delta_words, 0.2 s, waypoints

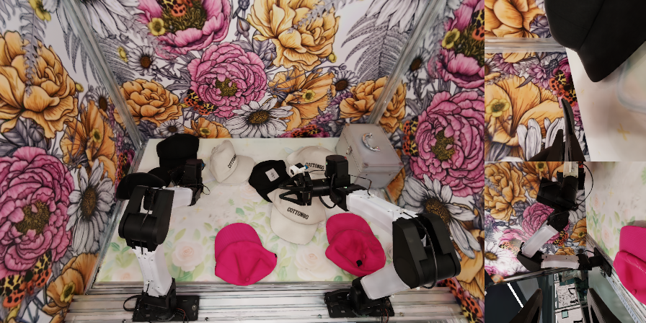R 126 649 425, -99 11 -4, 12 98 -15, 47. L -302 761 595, -69 32 64, 25 95 -20, 6. Camera 866, -1 76 65, 100 1 0

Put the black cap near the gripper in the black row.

R right 0 open 1 L left 21 down 18 away 2 tipnear 3 ccw 8 tipleft 1 close 6
